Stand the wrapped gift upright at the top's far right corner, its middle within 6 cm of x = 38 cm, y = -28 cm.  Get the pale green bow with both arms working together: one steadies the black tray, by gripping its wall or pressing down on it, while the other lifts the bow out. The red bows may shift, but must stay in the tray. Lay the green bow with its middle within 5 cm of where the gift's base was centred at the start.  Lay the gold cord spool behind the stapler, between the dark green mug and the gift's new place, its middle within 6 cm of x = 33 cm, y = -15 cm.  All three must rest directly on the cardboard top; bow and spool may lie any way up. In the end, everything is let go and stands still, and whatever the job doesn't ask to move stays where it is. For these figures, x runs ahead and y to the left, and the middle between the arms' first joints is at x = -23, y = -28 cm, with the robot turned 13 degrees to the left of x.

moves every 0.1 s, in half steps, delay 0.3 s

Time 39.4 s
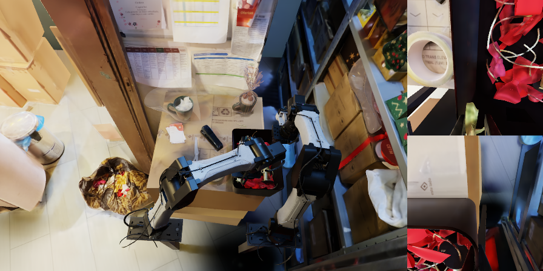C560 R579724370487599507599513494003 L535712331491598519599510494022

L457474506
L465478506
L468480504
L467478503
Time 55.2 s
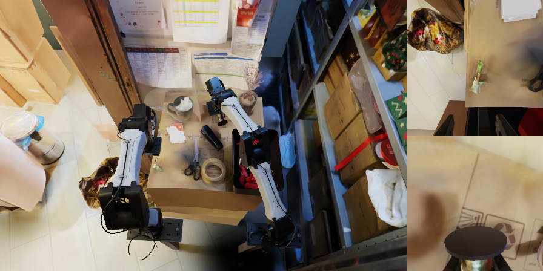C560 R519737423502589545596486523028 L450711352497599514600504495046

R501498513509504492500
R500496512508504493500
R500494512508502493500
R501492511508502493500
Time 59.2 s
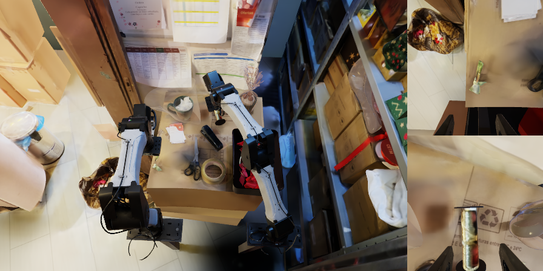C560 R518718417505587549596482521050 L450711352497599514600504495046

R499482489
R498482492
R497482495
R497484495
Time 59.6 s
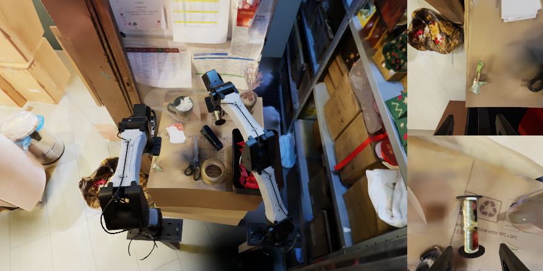C560 R518715413506588547596482521050 L450711352497599514600504495046

R495484496
R496486498
R497492499
hold
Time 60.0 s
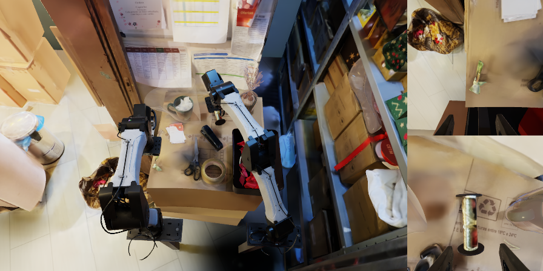C560 R518714413507588547596481522050 L450711352497599514600504495046

hold
R501504502
hold
hold
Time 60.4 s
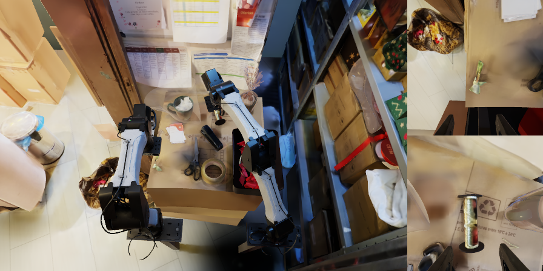C560 R518712412506588548596482522050 L450711352497599514600504495046

R501504502
R500504500
R500504500
R502506499
R502506499
R502506499
R500506500
R502506499
R502506499
R500506500
R500504500
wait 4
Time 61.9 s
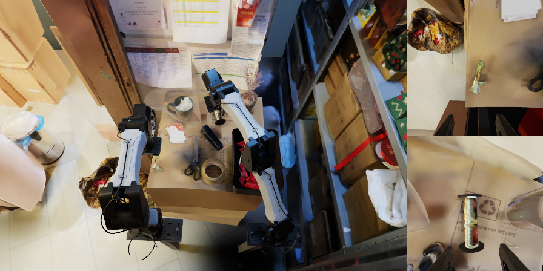C560 R518712412506588548596481522050 L450711352497599514600504495046

done
